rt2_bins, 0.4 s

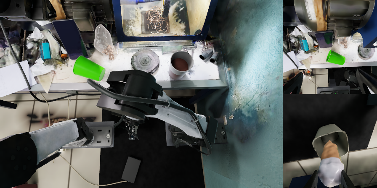R 107 39 173, 14 10 -99, 11 99 12, 36. L 274 247 697, 47 -3 -88, -2 -100 2, 92. Camera -8 1 975, 28 -1 -96, -3 -100 0

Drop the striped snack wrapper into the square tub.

0 128 128 118 128 129 127 163 128 128 128 128 128 128 0
